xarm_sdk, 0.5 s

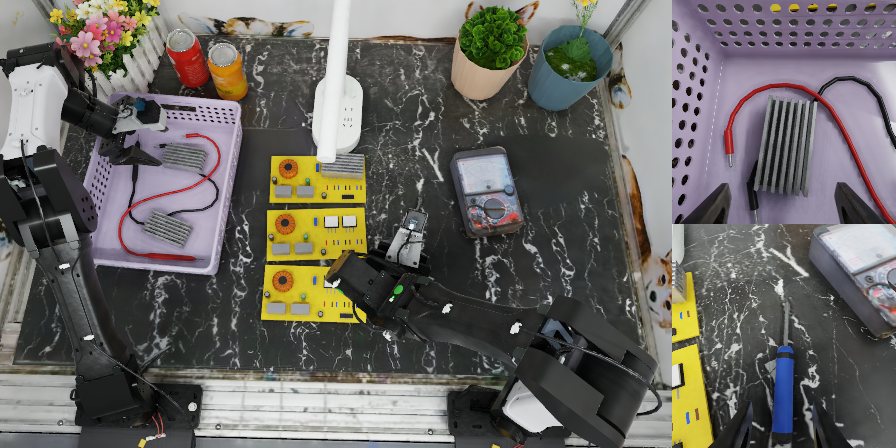R 270 -131 51, 73 -22 -64, -29 -96 0, 41. L 457 326 65, -2 -65 -76, -100 4 -2, 67. Camera -2 -3 895, 35 -1 -94, 2 -100 2
right.set_servo_cartesian([269.8, -130.5, 51.3, 179.6, -49.9, -16.5])
right.set_gripper_position(377)
left.set_servo_cartesian([457.1, 325.6, 64.6, -178.9, -40.5, -93.2])
left.set_gripper_position(616)

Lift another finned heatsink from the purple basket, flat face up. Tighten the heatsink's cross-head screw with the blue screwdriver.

right.set_servo_cartesian([285.2, -134.4, 24.5, 178.9, -49.2, -17.4])
right.set_gripper_position(365)
left.set_servo_cartesian([459.0, 323.6, 35.7, -175.4, -41.7, -98.0])
left.set_gripper_position(625)
